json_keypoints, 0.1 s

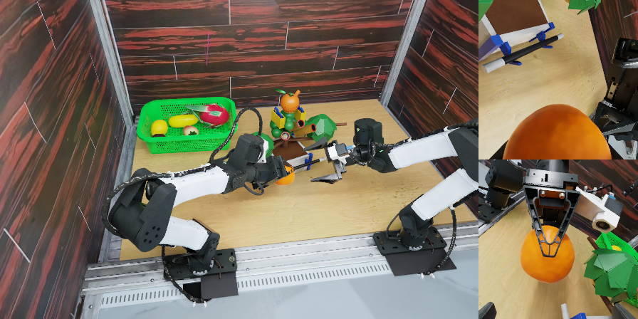R 194 -40 168, -1 99 -17, 86 10 50, 92. L 184 46 151, 36 -79 -50, -26 -60 75, 70. Camera -462 256 835, 72 -9 -68, -12 -99 0
{"right": {"points": [195.4, -157.7, 189.0, 145.9, -44.9, 140.7, 242.1, -34.1, 196.0]}, "left": {"points": [140.9, 140.0, 211.0, 172.5, 18.8, 184.3, 195.9, 72.8, 116.8]}}

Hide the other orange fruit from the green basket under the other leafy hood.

{"right": {"points": [195.4, -157.7, 189.0, 145.7, -44.9, 140.6, 242.1, -34.1, 196.1]}, "left": {"points": [143.5, 137.3, 210.8, 179.6, 20.1, 183.3, 199.9, 63.9, 125.7]}}
